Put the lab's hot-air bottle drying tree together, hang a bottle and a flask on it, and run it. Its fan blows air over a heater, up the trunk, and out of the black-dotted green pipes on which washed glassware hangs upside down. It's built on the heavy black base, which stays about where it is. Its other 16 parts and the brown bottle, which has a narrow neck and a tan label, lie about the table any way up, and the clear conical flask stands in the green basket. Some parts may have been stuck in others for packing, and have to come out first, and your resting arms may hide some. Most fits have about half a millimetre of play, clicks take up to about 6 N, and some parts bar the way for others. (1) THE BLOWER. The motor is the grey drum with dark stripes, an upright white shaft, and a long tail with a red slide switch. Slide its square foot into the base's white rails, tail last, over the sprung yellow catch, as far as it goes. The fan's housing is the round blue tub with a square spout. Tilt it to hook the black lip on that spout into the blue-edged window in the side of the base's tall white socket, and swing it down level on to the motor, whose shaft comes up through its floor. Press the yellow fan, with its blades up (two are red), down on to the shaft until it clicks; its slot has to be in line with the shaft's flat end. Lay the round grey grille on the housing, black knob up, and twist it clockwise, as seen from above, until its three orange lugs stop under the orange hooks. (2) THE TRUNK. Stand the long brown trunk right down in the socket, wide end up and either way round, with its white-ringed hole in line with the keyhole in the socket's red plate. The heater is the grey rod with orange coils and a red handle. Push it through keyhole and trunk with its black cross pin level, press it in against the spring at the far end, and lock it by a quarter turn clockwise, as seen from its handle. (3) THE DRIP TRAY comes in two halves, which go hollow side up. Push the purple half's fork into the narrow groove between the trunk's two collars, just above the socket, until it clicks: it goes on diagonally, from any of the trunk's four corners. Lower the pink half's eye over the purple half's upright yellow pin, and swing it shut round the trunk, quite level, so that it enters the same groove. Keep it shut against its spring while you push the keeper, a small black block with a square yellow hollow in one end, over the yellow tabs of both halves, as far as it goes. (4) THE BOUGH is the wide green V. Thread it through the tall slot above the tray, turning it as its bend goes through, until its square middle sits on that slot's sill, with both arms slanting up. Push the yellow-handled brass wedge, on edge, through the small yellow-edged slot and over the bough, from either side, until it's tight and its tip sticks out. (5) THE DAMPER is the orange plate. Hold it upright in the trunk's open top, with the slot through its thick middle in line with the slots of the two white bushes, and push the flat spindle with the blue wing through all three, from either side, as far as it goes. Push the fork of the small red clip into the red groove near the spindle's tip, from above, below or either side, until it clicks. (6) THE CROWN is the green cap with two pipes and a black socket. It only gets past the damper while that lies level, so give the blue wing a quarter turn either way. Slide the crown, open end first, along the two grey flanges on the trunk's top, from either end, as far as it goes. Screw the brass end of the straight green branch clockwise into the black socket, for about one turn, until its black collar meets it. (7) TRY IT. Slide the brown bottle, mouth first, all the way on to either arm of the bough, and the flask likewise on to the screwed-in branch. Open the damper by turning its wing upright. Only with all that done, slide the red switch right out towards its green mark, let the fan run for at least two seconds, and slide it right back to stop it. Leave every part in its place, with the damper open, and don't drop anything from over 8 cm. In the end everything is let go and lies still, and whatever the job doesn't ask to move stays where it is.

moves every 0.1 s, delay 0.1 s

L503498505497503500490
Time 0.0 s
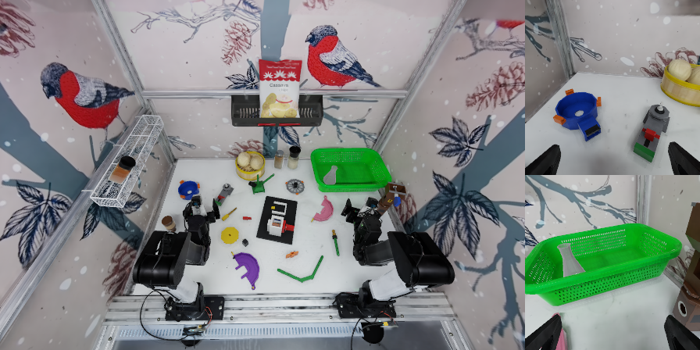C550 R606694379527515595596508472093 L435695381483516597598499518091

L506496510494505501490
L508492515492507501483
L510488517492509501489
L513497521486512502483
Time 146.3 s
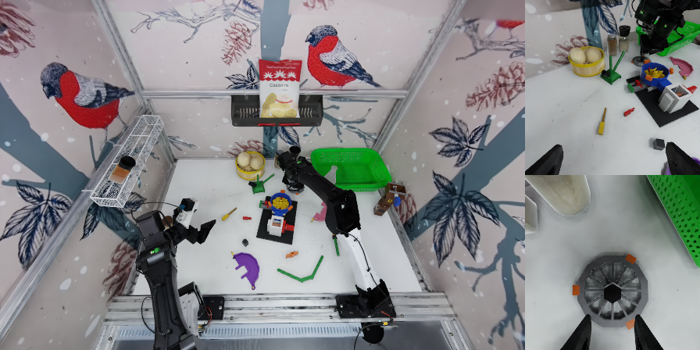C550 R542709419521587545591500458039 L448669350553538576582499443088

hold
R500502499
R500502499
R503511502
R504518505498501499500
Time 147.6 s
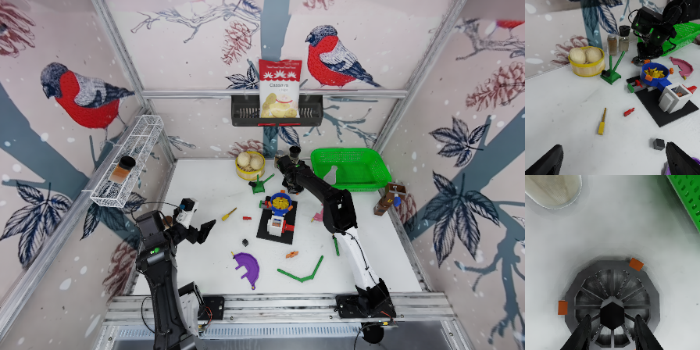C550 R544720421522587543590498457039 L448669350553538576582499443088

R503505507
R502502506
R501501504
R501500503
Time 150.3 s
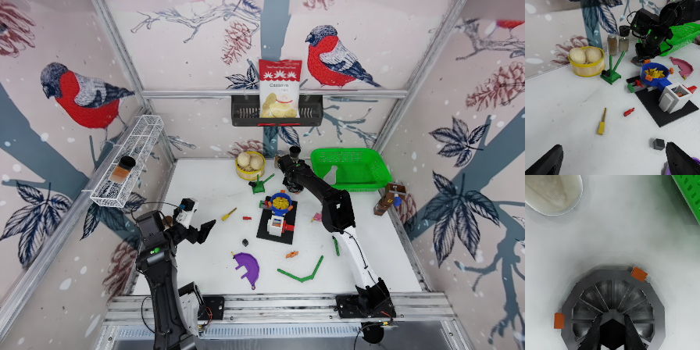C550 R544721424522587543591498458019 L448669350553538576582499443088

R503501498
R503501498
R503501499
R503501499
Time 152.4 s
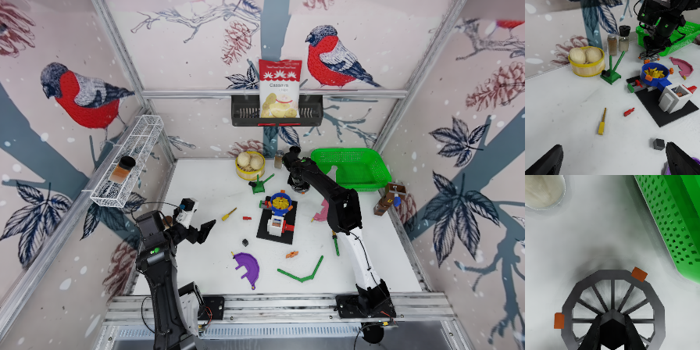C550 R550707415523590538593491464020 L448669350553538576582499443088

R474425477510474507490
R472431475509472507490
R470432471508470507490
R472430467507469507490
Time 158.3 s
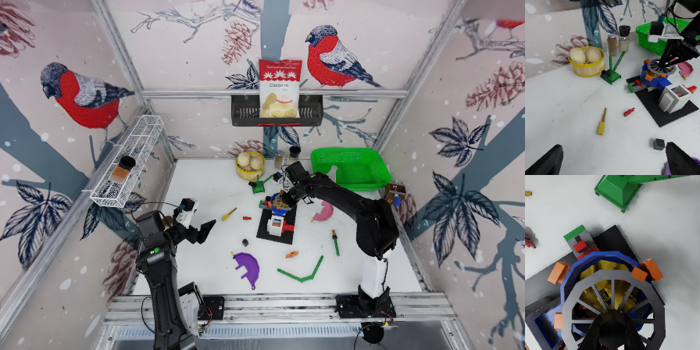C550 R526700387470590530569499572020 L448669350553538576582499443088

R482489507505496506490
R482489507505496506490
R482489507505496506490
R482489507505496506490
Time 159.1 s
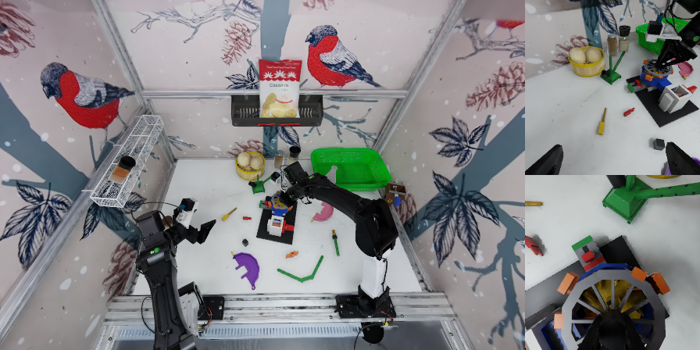C550 R522699388465588532567500574020 L448669350553538576582499443088

R498494503
R500497501
hold
hold
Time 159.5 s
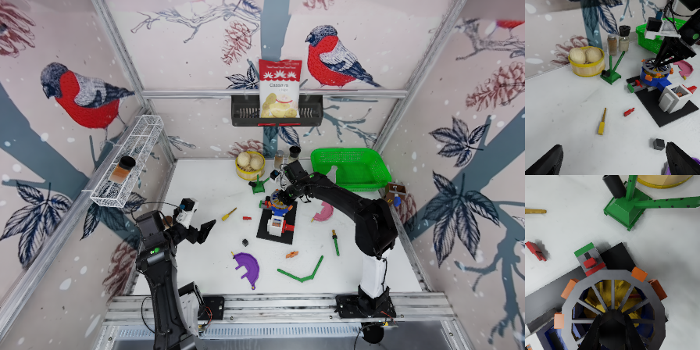C550 R521697389464587533567500574020 L448669350553538576582499443088

hold
R501502500
R501504500
R502506500
R502508499
R502510499
R503513498
R503515497
R504516497
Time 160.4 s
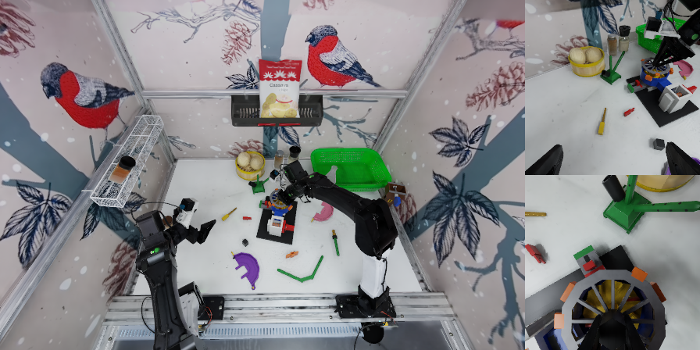C550 R520698389463586534567500574020 L448669350553538576582499443088

R504516497
R504516497
R504515497
R504513497
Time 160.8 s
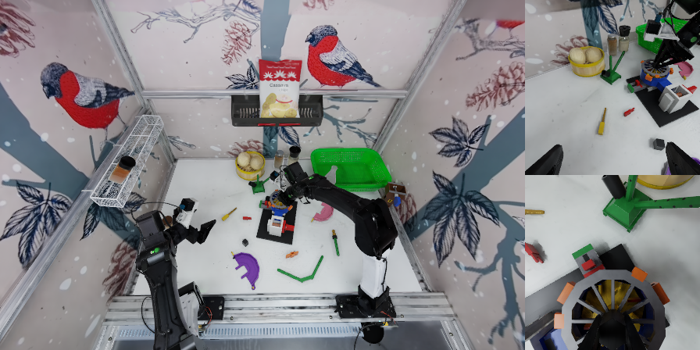C550 R520700389463586534567500574020 L448669350553538576582499443088

R504511497
R504511497
R504511497
R504509497
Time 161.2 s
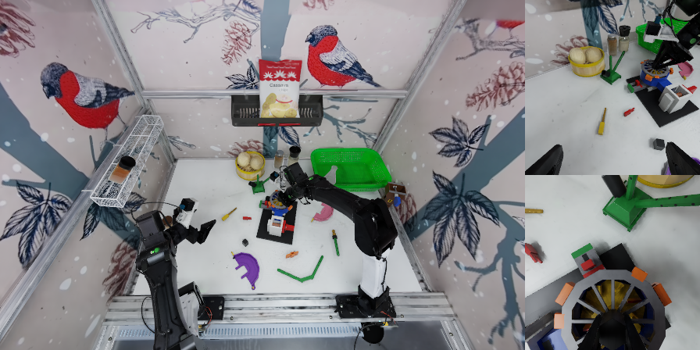C550 R520701389463587534567500574020 L448669350553538576582499443088

R503506499
R503506498
R503506498
R503506498
R503505498
R503505498
R502505497
R502505497
R502505497
R503505498
R502503499
R501500499
R502500498
R504499497
R504501498
R504503497
R503505497
R503507497
R503507497
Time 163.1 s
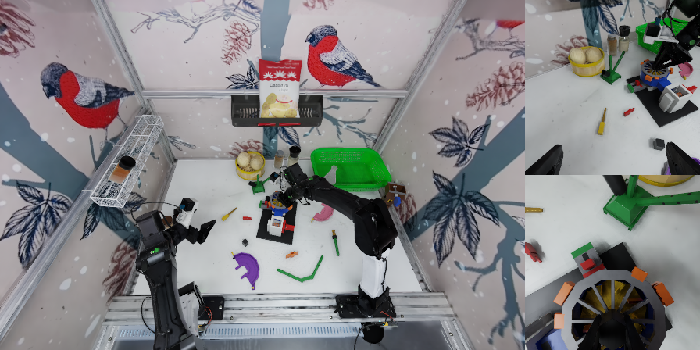C550 R520701389463586534567500574020 L448669350553538576582499443088

R503507497
R503506497
R503506497
R503506497
R503506497
R503506497
R503506497
R503506497
R503506497
R503506497
R503506497
R503506497
R503507497499500497490
R504507498499500497490
R504507498499500497490
R504507499499500497490
R504507498499500497490
R504507498499500497490
R504507498499500497490
R504507498498500497490
R504507499498500497490
R504507499499500497490
R504507498499500497490
R504507498498500497490
R504507498498500497490
R504507498499500497490
R504507498499500497490
R504505498498500497490
R504503499498500497490
R503502499
R503500499
R503499499498500498490
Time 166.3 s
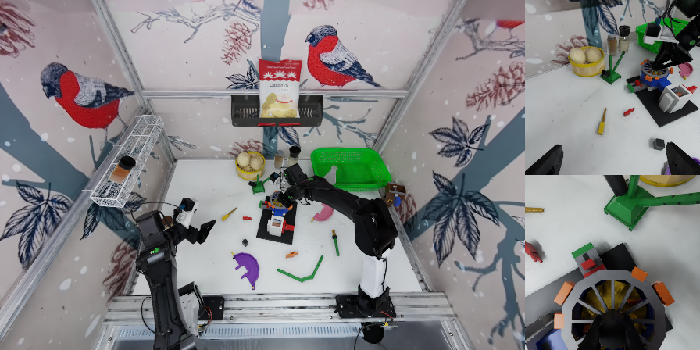C550 R520701389462586534567500575020 L448669350553538576582499443088

R504498499
R504498499
R504499498
R504500498
R505500498
R505501498
R505502498
R505503498
R505504498
R505505498
R505506498
R505506498
R505506498
R505506498
R505506498
R504506498
R504506498
R504505498
R503505499
R503505499
R503505499
R503505499
R503505498
R503504499
R503505499
R503505499
R503505499
R503505498
R503502498
R503499498
R503496498
R503493498499502498490
R503491498
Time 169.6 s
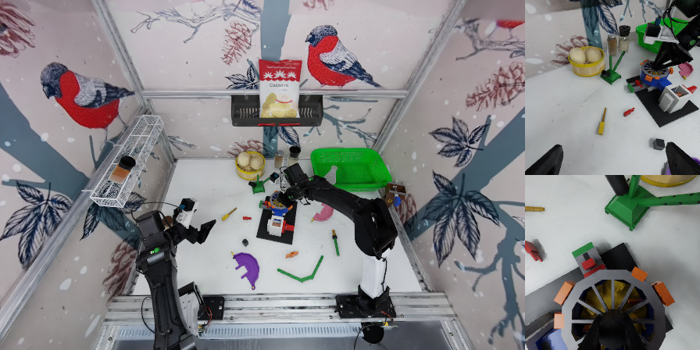C550 R520701389462586533566500575020 L448669350553538576582499443088

R503489498
R503489497
R504489496
R501487498
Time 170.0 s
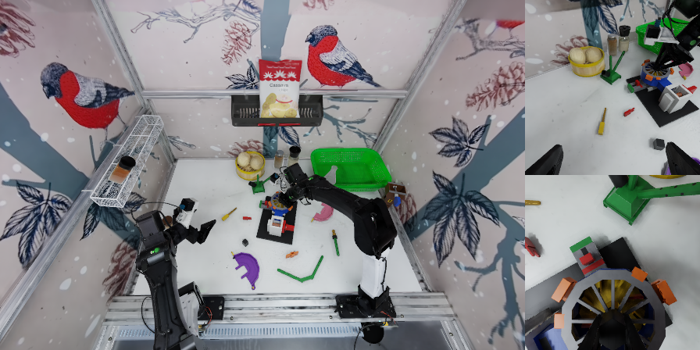C550 R521702388464588532566500575020 L448669350553538576582499443088

R501488498
R501489498
R501490498
R501491498
R501492499
R501493499
R501493498
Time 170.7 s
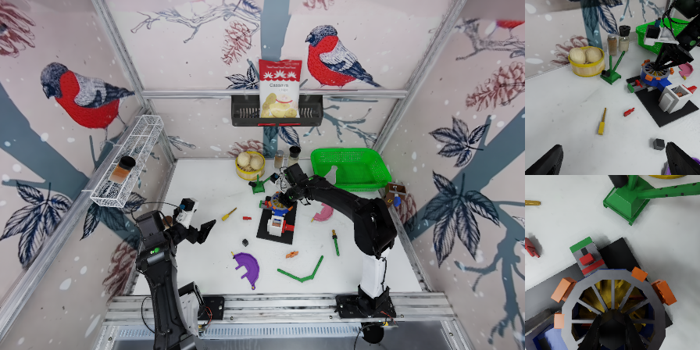C550 R521702388464588532566500575020 L448669350553538576582499443088

R501493498
R501493498
R501493498
R501493498
R501492498
R501493498
R501493498
R501493498
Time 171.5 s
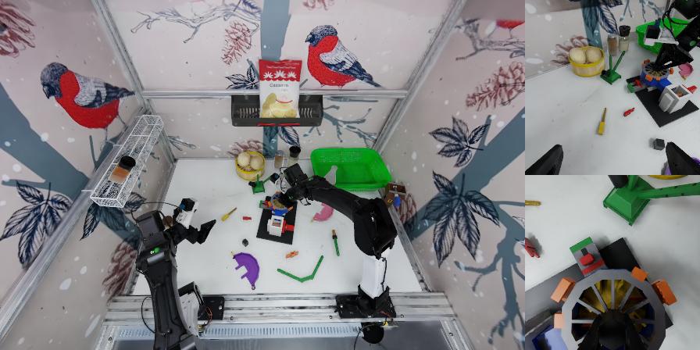C550 R521702388464587532566500575020 L448669350553538576582499443088

R501493498
R501493499
R501493499
R501493499
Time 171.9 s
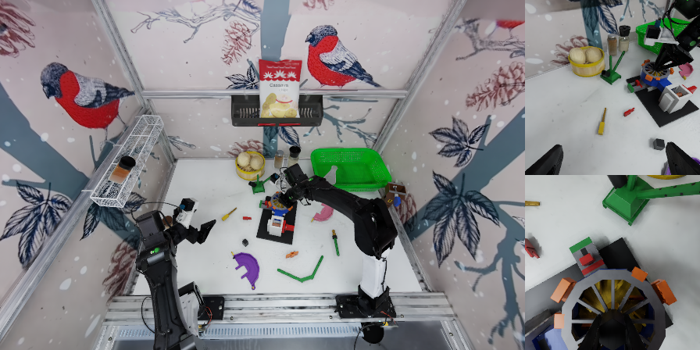C550 R521702388464587533567500574020 L448669350553538576582499443088

R501494499
R501494499
R500495499
R500495499
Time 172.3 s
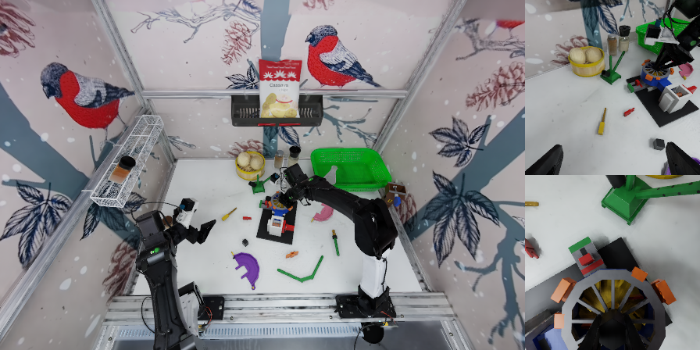C550 R522701388465588533568499574020 L448669350553538576582499443088

R500496499
R497499501
R496499501
R496499501
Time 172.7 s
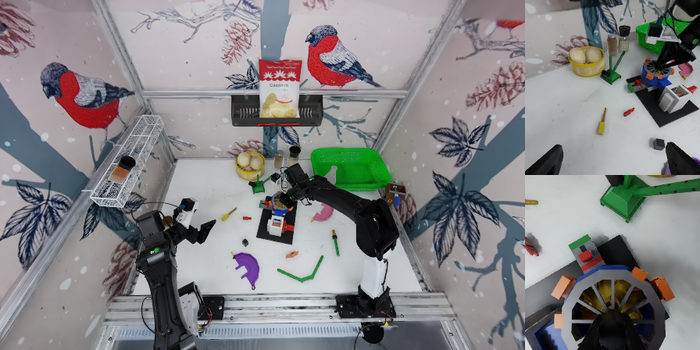C550 R523701388466588533568499573020 L448669350553538576582499443088

R497499501
R497499502
R497500502
R497499502
R497499502
R497499502
R497499502
R498497501
R498494501
R498492501
R499490501
R496490505
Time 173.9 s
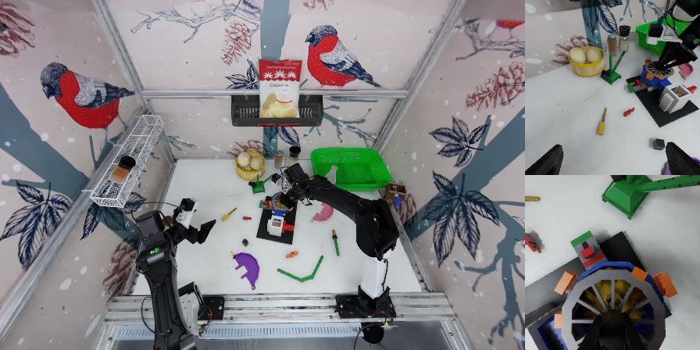C550 R523700386466589531568500574020 L448669350553538576582499443088

R495492507503500502490
R495495508503500502490
R495498508504500502490
R495498508504500502490
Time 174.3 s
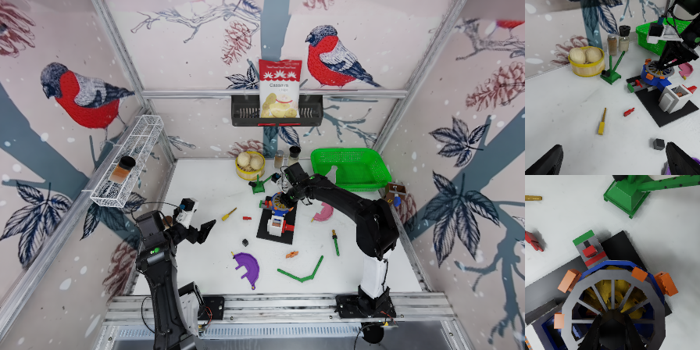C550 R523700386466589530567501574020 L448669350553538576582499443088

R495498508504500502490
R495498507503500502490
R495498508503500502490
R495498508503500502490
R495498508503500502490
R495498507503500502490
R495498507503500502490
R496498507503500502490
R496499507503500501490
R497500505
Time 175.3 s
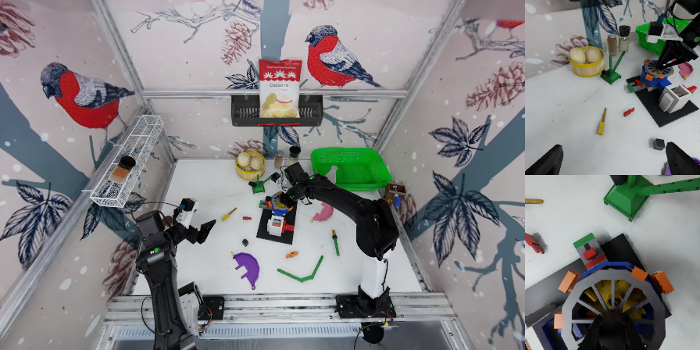C550 R522700387465588531567501574020 L448669350553538576582499443088

R498500503
R499499502
R499498502
R500498501
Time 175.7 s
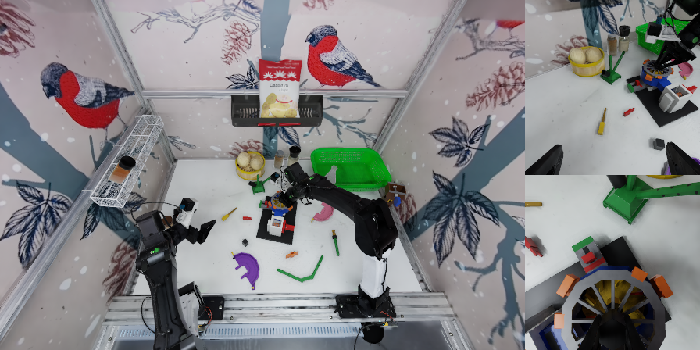C550 R522700388465588532567500574020 L448669350553538576582499443088

hold
hold
hold
hold
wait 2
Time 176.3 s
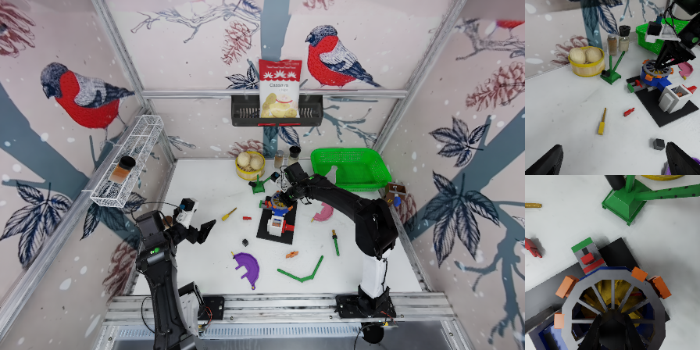C550 R522700388465588533568500574020 L448669350553538576582499443088

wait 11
R499501500
R499503501
R499504501
R499506501
R499508501
R499510502
R500510501
R500510500
R501511499
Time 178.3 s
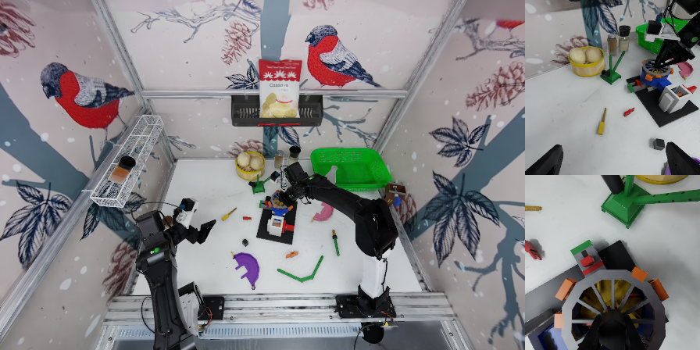C550 R521699389464587534568499574020 L448669350553538576582499443088

R501511499
R501511499
R501512498
R501511497
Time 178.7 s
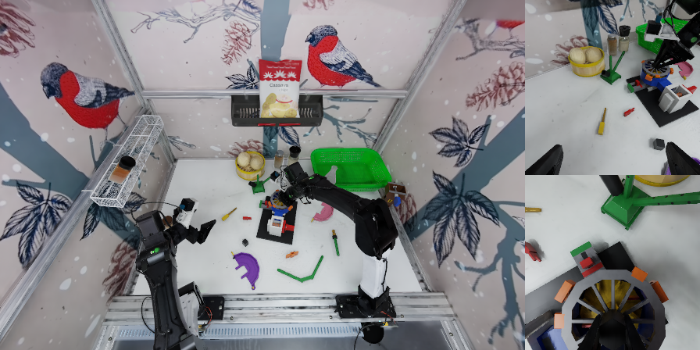C550 R521700389464587534568499574020 L448669350553538576582499443088

R501507498
R501505498
R501505498
R501505498
R501505498
R502505498
R502505498
R502505498
R501505498
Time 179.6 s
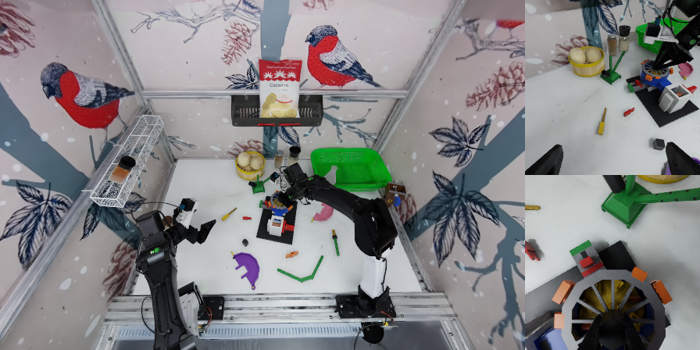C550 R521701389464587534567499574020 L448669350553538576582499443088

R501505498
R501505498
R501503498501500499490
R501502498502500499490
R502501498503500498490
R503500499503501498490
R503500498502501497490
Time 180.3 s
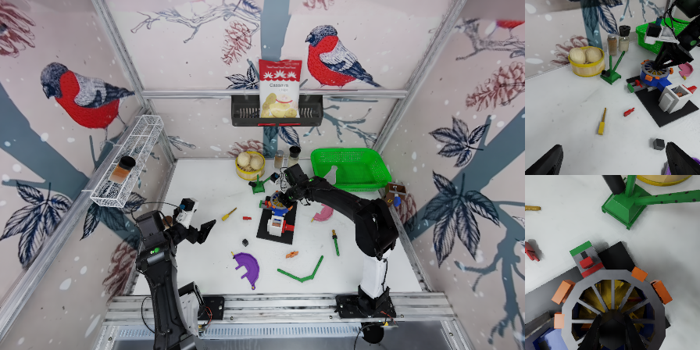C550 R521701389464586536567497574020 L448669350553538576582499443088

R503500497502501498490
R503500497
R503499496
R503500497499501498490
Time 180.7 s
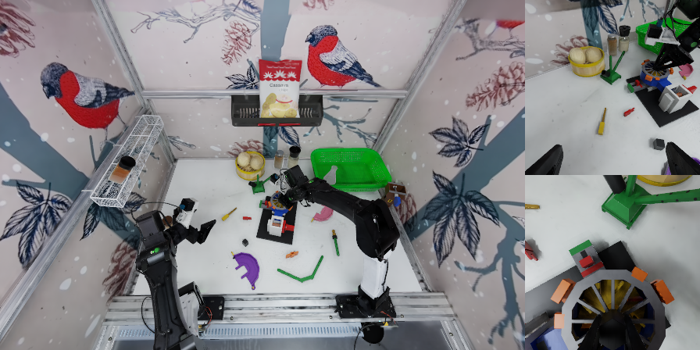C550 R521702388463586537567497574020 L448669350553538576582499443088

R503501497497501498490
R503501498496501498490
R503502498494501499490
R502503499495501499490
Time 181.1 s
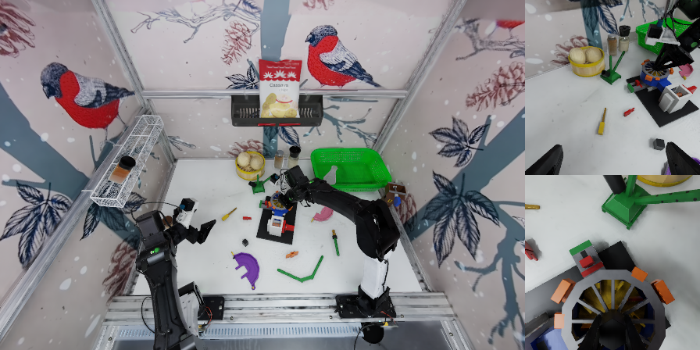C550 R521702388464586536567497574020 L448669350553538576582499443088

R502503499495501499490
R501503499496500499490
R501503499496500499490
R501502498497501499490
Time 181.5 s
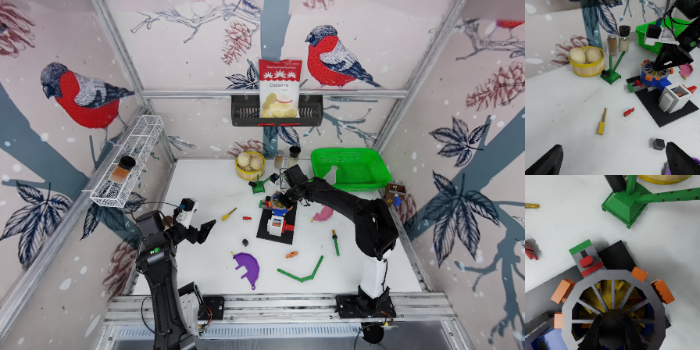C550 R521702389464586535567498574020 L448669350553538576582499443088

R501503498497501499490
R501503498497501499490
R501502498497500499490
R501502498
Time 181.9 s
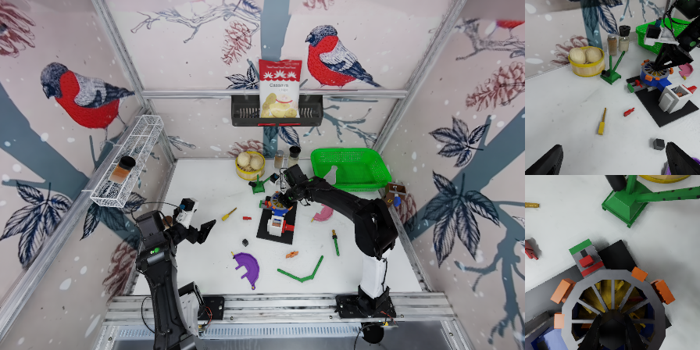C550 R521702388464587534567498574020 L448669350553538576582499443088

R501501499
R501501499
R501501499
R501501499
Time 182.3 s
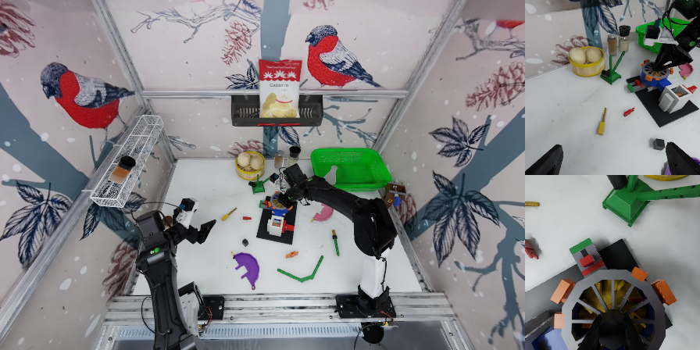C550 R521702389464587533567499574020 L448669350553538576582499443088

R501501499
hold
R501501499500504500490
R501501500500507500490
R501501500500510500490
R502501500500512500490
R503501500500514500490
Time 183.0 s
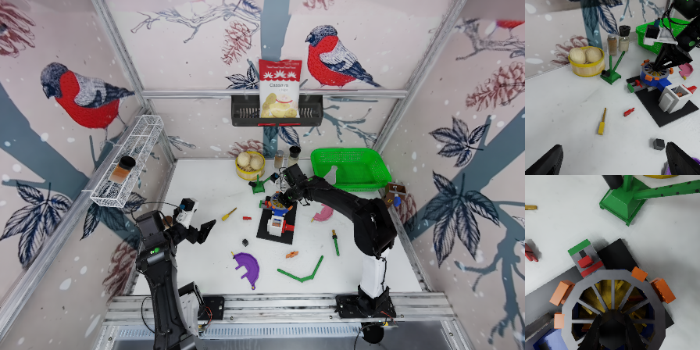C550 R521702389466588534571500570020 L448669350553538576582499443088

R504501500500515500490
R504501500501515500490
R504501500501516500490
R504502500501516500490
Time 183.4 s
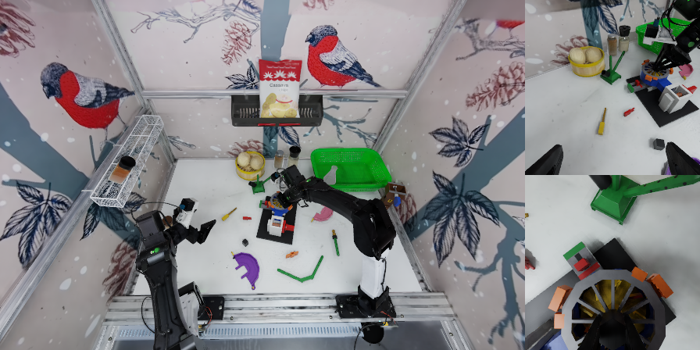C550 R521702389470588538579500561020 L448669350553538576582499443088

R504501500501516500490
R504501500501516500490
R505501500501515500490
R505501500501515500490
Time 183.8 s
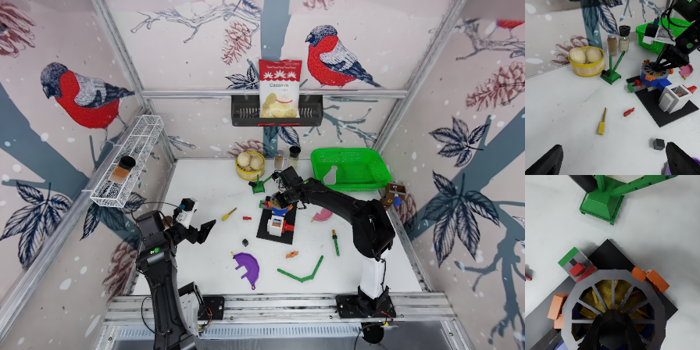C550 R521702389474588541585500553020 L448669350553538576582499443088

R505501500501516500490
R505501501501516500490
R504501501501516500490
R504501501501516500490
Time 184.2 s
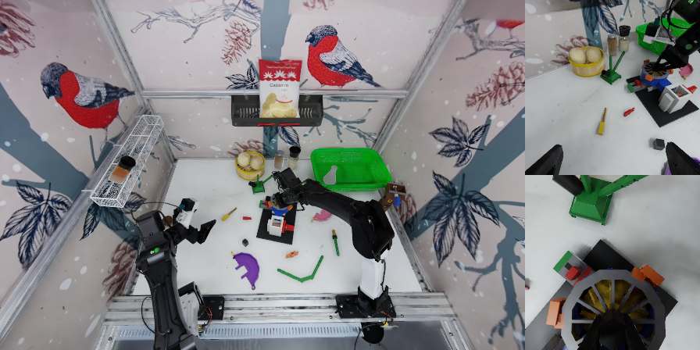C550 R521702389480587544591500541020 L448669350553538576582499443088

R504501501500515500490
R503501501500515500490
R503501501500515500490
R503501500501512500490
